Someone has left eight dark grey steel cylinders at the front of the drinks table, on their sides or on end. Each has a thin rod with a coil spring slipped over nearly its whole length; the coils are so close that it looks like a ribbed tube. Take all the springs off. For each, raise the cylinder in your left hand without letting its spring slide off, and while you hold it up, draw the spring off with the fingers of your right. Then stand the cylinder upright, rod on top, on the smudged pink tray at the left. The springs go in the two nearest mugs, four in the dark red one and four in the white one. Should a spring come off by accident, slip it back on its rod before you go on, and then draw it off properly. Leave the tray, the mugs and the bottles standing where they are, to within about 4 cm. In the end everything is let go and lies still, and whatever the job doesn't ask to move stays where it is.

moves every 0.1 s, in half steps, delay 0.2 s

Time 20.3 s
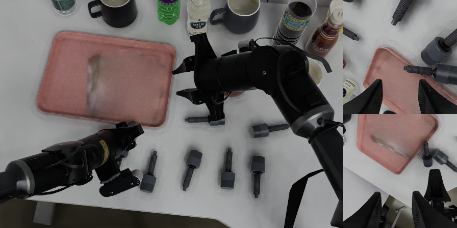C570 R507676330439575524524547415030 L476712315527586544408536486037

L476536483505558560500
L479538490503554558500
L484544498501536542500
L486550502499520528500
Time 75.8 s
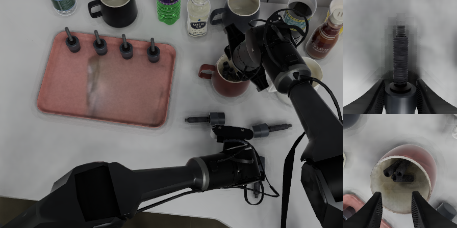C570 R539708355487595528552530420029 L528734302501599513599501484032

L504458502507512495490
L499446506519532490490
L495434511530552482490
L488432521540568477490
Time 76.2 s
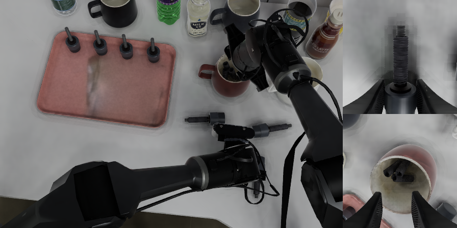C570 R539708355487595528552530420029 L528732303504599515598500479032

L483434528544574477490
L473436541546574477490
L464436552548574476490
R482486486498500514500 L451436568550572476490
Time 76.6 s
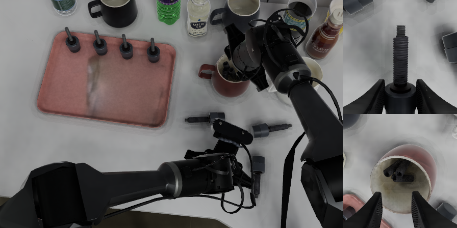C570 R539708355487595528552530420029 L525724306523593529582497442032

R467470472495498529500 L442438577552572476490
R439438441496494551500 L431438584554570476490
R422414416495490565500 L425436585556568476490
R413398405497490577500 L421434586562564475490
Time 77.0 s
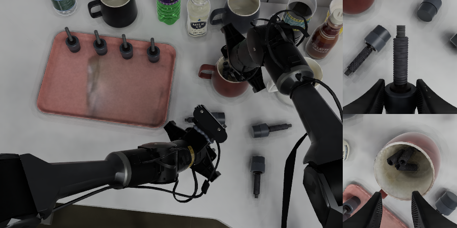C570 R533703351474593526549536420029 L514716319547580537554507416032

R407392406499490581500 L421434586568562474490
R405422424495494581500 L427432583571554474490
R405454446489498580500 L430430576569548472490
R425496480488502556500 L450438552556540478490
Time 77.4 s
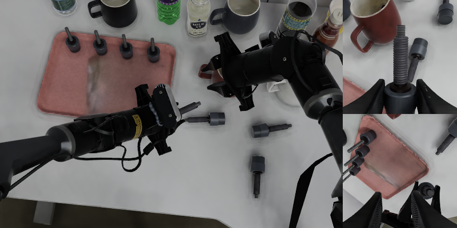C570 R517688336435573522533553421029 L499710335569561540526531408032

R446522504490506535500 L471450527542534483490
R471526513494506515500 L491472505523522489490
R489524507497504506500 L502484496511512495490
R496516502 L507486495506506495490
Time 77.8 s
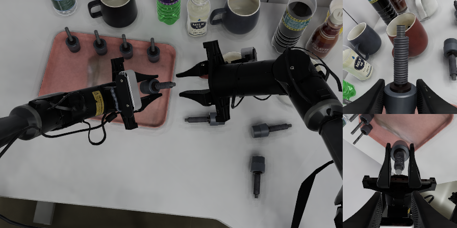C570 R507688334419555519517554418029 L491703343581543540513552416032

R500512500 L507488495502504496490
R502512500 L507488495
R502514500 L506488497
R502512500 L506490497
